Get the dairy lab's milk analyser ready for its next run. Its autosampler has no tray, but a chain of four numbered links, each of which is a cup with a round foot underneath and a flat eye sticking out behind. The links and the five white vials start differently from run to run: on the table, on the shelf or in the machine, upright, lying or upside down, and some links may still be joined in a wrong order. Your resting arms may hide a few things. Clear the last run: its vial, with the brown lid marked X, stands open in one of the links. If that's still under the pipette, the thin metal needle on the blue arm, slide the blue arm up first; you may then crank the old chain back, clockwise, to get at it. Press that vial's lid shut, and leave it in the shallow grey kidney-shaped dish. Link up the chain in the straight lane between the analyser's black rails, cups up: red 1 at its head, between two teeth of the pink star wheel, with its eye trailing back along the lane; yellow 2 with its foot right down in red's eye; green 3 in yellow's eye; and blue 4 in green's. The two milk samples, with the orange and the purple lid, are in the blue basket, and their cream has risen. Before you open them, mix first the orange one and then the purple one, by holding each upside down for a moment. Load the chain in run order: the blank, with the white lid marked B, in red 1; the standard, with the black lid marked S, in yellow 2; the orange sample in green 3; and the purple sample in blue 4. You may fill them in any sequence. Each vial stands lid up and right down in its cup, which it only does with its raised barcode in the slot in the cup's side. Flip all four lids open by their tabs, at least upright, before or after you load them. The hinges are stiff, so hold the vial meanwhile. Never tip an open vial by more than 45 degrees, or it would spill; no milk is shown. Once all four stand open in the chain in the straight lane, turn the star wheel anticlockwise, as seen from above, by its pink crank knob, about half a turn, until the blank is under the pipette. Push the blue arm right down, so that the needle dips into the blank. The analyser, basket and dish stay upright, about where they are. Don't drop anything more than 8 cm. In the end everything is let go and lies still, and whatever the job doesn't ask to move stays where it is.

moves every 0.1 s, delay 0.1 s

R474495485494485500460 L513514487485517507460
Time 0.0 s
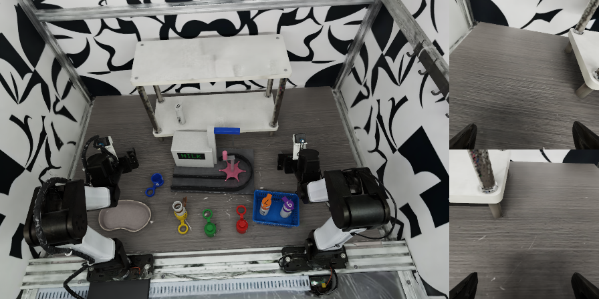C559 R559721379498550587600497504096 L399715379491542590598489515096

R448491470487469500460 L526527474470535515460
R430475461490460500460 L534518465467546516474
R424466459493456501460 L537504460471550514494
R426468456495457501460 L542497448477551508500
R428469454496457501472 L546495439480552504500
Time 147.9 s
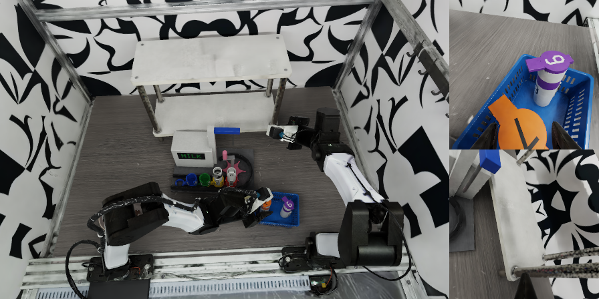C559 R538682380437541566522428566000 L531719326585544530533500406055

hold
hold
hold
L499501500499500500462
L499501500499500500462
L499501500499500500479
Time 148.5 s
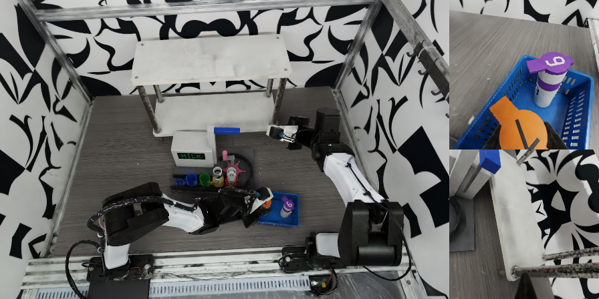C559 R538682380437541566522428566000 L531719326585544530534500406034

L499501500499500500489
L500501500500500500489
L499501500500500500489
L500483500
L500465500
L502436504509501497490
L505408509520501492490
L491414492536506491490
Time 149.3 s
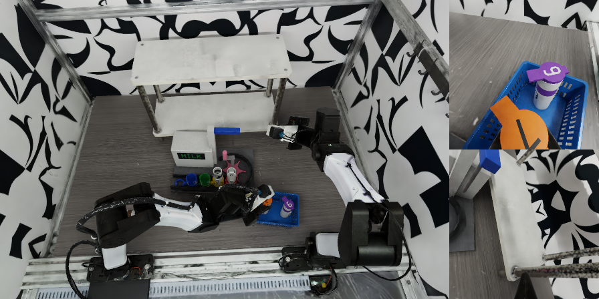C559 R538682380437541566522428566000 L532711327585543531533502406030

L473435472548509493490
L452456462555509496490
L443461466558507495490
L439445486559502490490
L437429498560499484490
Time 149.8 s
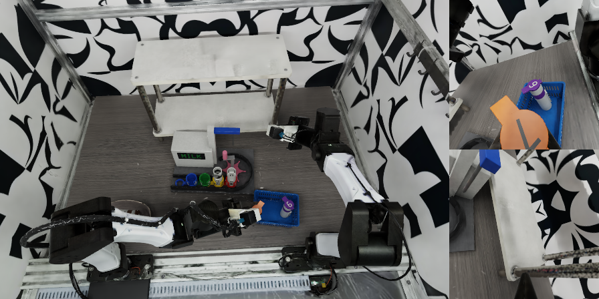C559 R538682380437541566522428566000 L518694315591521535521549415030

L436421508559495482490
L434423514558492483490
L436426514557490486490
L437430509557490488490
L438434504557488492490
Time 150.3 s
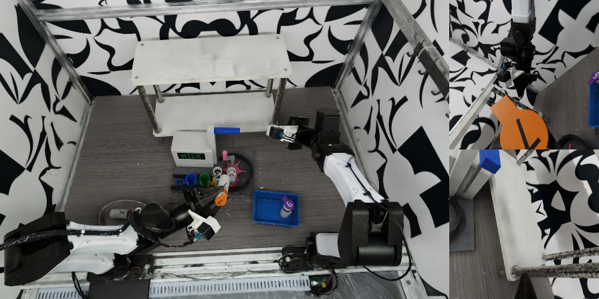C559 R538682380437541566522428566000 L493671320588480544537586465030

L439439500558486496490
L441444493559484501490
L443449489560482506490
L449460483559481513490
L455468480557479519490
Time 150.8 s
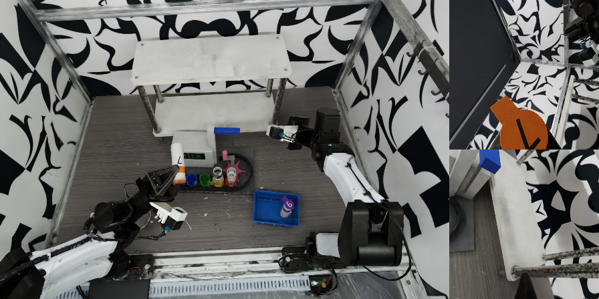C559 R538682380437541566522428566000 L467646324576447538540583538030

L465477477553478527490
L471480475551477531490
L477487477544476536490
L482495482537474538490
L486500490526475534490
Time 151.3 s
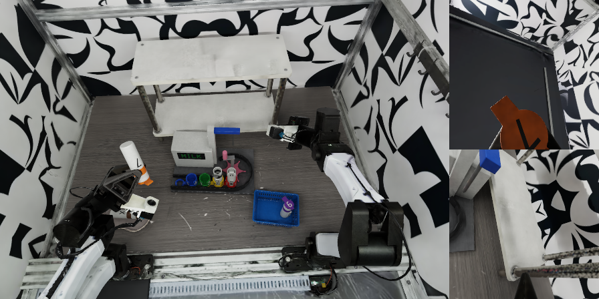C559 R538682380437541566522428566000 L450633317580448530492542591030

L488501494519476529490
L494503499509485519490
L498505501502493510490
L500506503497498504490
L499504504496499501490
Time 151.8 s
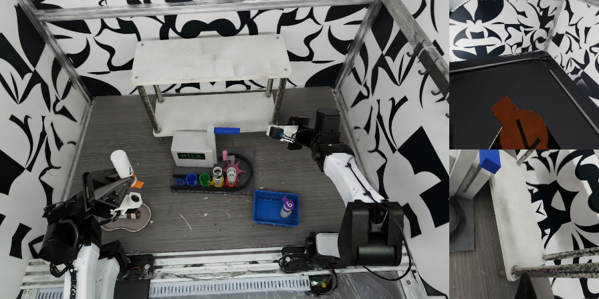C559 R538682380437541566522428566000 L446632314584465540461511591030

L499502504497499500490
L498501504497499499490
L498500503498499499490
L498499502
L499499502
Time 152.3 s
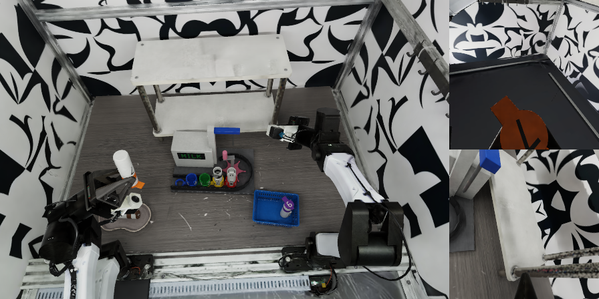C559 R538682380437541566522428566000 L446633314585467541461513591030

hold
hold
hold
hold
hold
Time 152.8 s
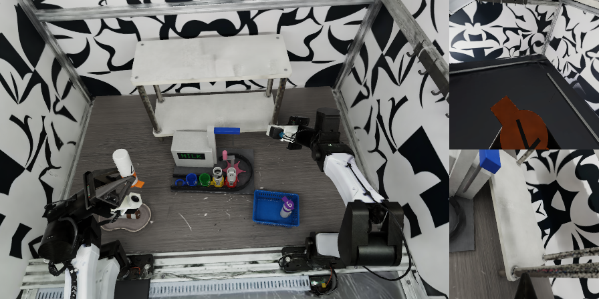C559 R538682380437541566522428566000 L446633315585467542460514591030

hold
R478486482515484502500 L502502507481507487490
R457473463530468503500 L504505515462514474490
R444469446539458504500 L508514522444518468490
R438466438542455504500 L509525533433518467490
R440467436543456504500 L513537536428516473490
R444470436542457504500 L517544534429515479490
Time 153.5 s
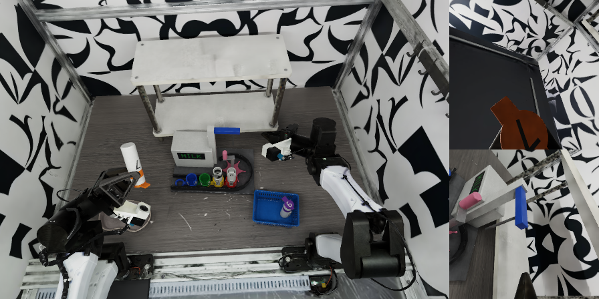C559 R524677367415520549506412547000 L450635317584463539490561579030

R447477438539460504500 L521548527431514486490
R449482441535463504500 L523549521433513490490
R455491452526471504500 L525547515435512494490
R461498464517478503500 L525547510436511497490
R471500478510487502500 L524545505437510500490
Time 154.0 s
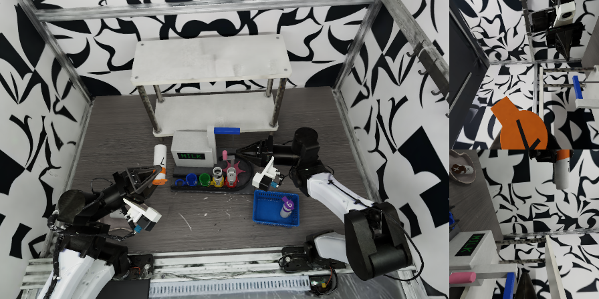C559 R503670347400503509498400509000 L459650325589485544512599509030

R478501488506494501500 L524543501438509502490
R483499495504498501500 L523539497439508503490
R484499498503500501500 L523535495440508504490
R483498501 L521530495440506504490
R482497502 L521525496440505504490
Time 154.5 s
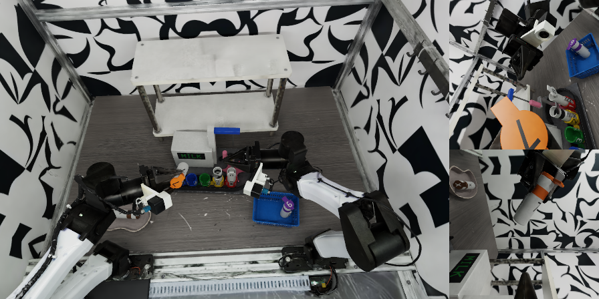C559 R496671342400501499499400504000 L467664327592517535507582443030

R482497501502500501500 L522519499440503503490
R483497500 L522514501441503502490
R488498500 L522509508449501501490
R493497500 L521506514457501500490
R497497501 L515499507472501497490
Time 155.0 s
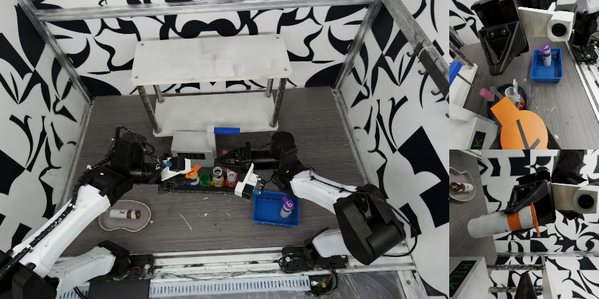C559 R489671341400501498499400503000 L476675334588546513505518402030

R497497501 L509494499484503495490
R497498500 L505492491491504493490
R497498500 L505490491495504493490
R498498500 L505489493497504493490
L505489494498504493490
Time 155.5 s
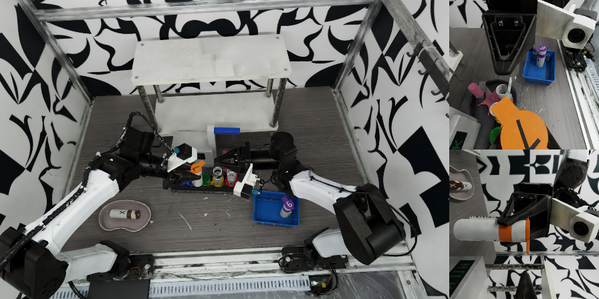C559 R489671341400501499499400502000 L478677336587548506507501400030

L505490495499504494490
L504491497500503495490
L502494499501502497490
L501496500
L500498501
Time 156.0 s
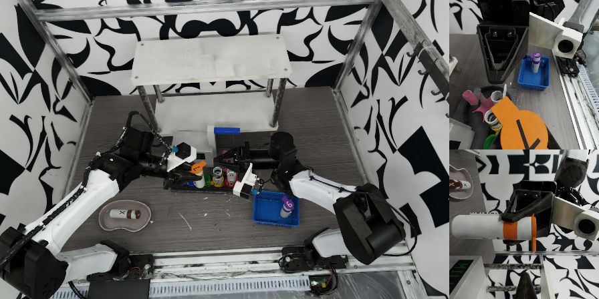C559 R489670341400501499499400502000 L479675335590544502503498400030

hold
hold
hold
hold
hold
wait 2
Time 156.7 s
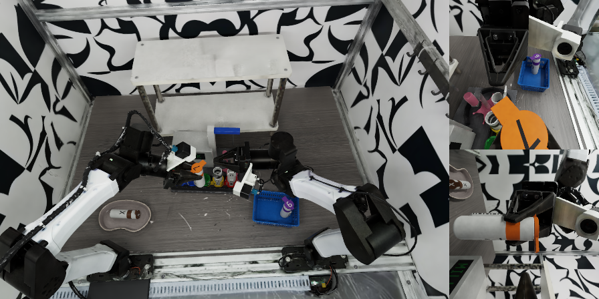C559 R489670341400501499499400502000 L479674335590543502503499400030

hold
R492501497
R484501494499500501500
R477501492498500502500
R478500495498502503500
R485498499498503503500
R493496503499504503500
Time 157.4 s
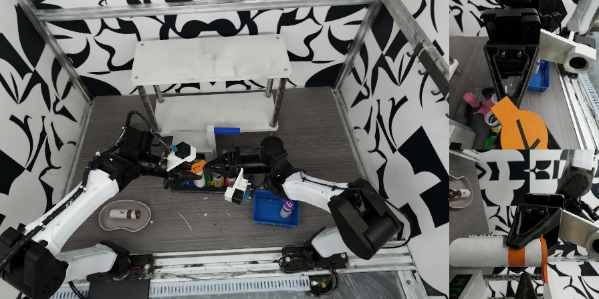C559 R481672337400500496500400503000 L479674335590543502503499400030

R498496505500503502500
R500491503
R501487502
R500481501
R500478499
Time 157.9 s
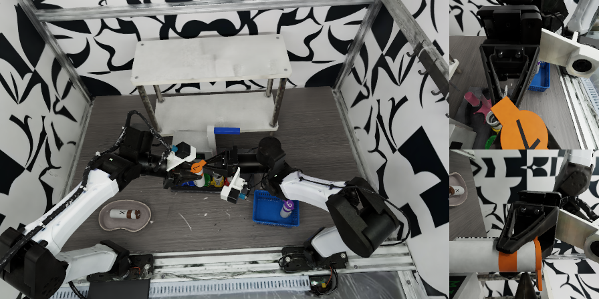C559 R480669339400498498502400502000 L479674335590544502503499400030

R500483498
R501485498 L500503498
R501487498 L500505498
R501487498502501503500 L500505498
R501487497502501503500 L500505498
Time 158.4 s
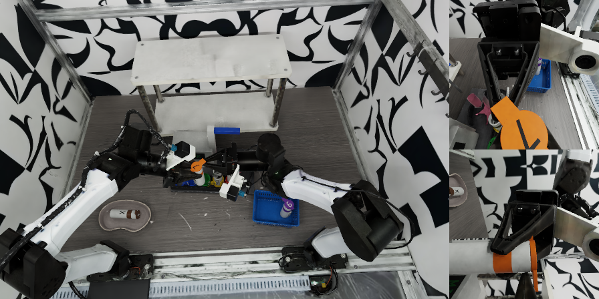C559 R480668339400500499500400505000 L479673335590543503503501400030

R501487497502501503500 L500505498
R501487497503500503500 L500505499
R501488497503500503500 L499506499
R501490497503499503500 L499507499497499501490
R501491497503499502500 L499507499497499501490
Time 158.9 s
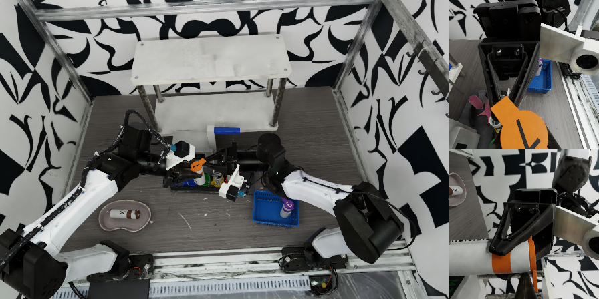C559 R480667339400500500500400506000 L479672335591542504503502400030

R500492497503499502500 L499508498497500502490
R500492498503499502500 L498508499496499502490
R500493498503499502500 L498509499496499502490
R500494499503499502500 L498509499496499502490
R497495492502498501500 L499509498496499502490
R494496486501496500500 L499509498496499503490
